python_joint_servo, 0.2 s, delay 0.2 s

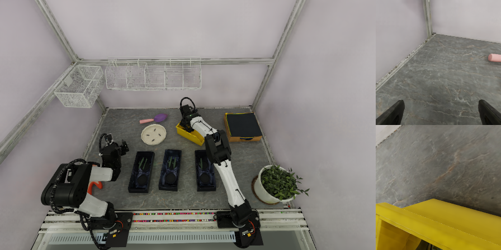R joints 25 146 125 -37 8 48, 569 -66 21, 53 9 -85, -34 -89 -31, 24. L joints -1 89 20 50 -24 -7, 378 361 96, 87 38 -31, 39 -92 -3, 92. Camera -121 -68 877, 63 0 -78, -1 -100 -1
right.servo_j([0.437, 2.550, 2.190, -0.653, 0.148, 0.833])
right.gripper.move(0.024)
left.servo_j([-0.024, 1.557, 0.352, 0.872, -0.411, -0.114])
left.gripper.move(0.092)

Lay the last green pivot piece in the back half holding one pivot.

right.servo_j([0.437, 2.537, 2.129, -0.650, 0.138, 0.825])
right.gripper.move(0.003)
